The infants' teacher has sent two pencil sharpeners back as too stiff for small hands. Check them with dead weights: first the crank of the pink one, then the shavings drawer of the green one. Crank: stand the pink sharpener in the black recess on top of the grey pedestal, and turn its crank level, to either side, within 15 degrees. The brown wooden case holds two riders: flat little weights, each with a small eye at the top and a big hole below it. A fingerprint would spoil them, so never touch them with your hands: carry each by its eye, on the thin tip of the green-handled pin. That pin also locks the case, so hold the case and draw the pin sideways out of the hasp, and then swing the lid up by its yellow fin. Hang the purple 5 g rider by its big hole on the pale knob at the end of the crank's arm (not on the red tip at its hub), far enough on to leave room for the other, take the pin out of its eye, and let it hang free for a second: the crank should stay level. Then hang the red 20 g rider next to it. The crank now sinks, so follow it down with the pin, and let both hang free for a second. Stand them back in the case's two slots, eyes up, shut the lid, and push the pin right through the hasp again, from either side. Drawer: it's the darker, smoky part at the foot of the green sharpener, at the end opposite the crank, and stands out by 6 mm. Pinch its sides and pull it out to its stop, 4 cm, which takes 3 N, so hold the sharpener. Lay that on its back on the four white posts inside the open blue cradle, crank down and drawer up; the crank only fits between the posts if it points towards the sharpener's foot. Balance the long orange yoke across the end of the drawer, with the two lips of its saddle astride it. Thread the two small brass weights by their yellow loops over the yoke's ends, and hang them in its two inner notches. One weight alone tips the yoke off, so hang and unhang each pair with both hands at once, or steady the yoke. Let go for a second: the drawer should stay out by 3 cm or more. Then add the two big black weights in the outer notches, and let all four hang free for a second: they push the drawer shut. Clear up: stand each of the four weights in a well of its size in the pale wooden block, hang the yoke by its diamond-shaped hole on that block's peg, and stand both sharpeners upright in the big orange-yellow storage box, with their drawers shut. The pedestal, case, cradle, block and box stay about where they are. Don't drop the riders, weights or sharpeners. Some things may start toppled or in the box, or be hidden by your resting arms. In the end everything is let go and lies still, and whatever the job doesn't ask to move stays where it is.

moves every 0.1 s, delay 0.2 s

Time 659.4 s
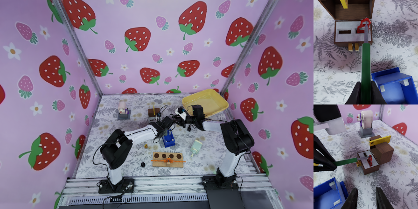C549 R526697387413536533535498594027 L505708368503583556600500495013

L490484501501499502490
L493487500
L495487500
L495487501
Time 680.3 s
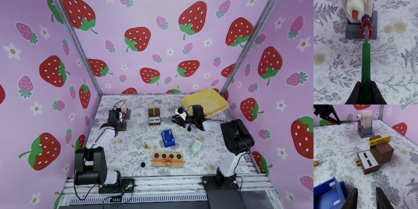C549 R526697387413536533535498594027 L437705375500583556600503496013

L501495498
L501496499
L501498499
hold
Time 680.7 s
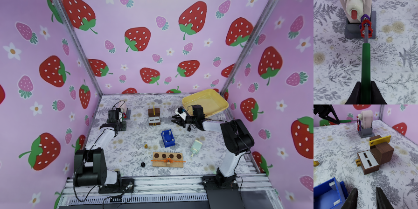C549 R526697387413536533535498594027 L438704374501583556600501496013

hold
L500500498
L499500495
L500500496
L500502496
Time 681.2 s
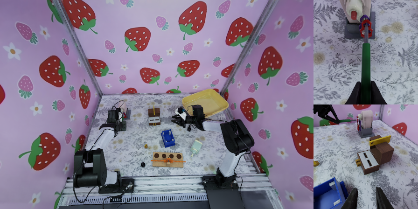C549 R526697387413536533535498594027 L438703374502582557600501495013

L500505497
L500505497
L500505497
L500505497
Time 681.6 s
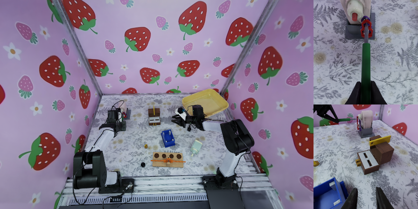C549 R526697387413536533535498594027 L438702373502582557600501495013

L500505497
L500504498
L499502500
hold
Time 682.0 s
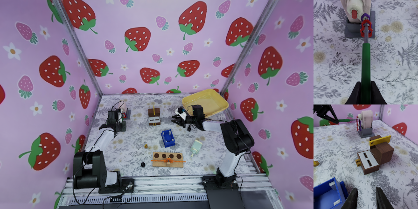C549 R526697387413536533535498594027 L438703373502583556600501495013

hold
hold
L499500498
L500501495
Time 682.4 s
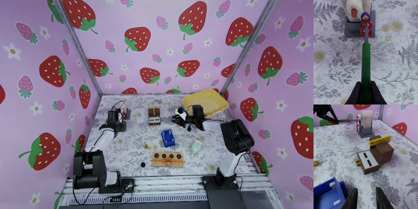C549 R526697387413536533535498594027 L438703373502583556600501495013

L500500495
L500499497
hold
hold
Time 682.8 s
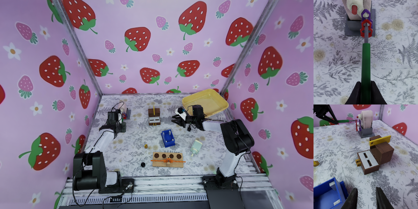C549 R526697387413536533535498594027 L438704371502583556600501496013

hold
L500500497
L500500495
L500500495
L500501496
L499501498
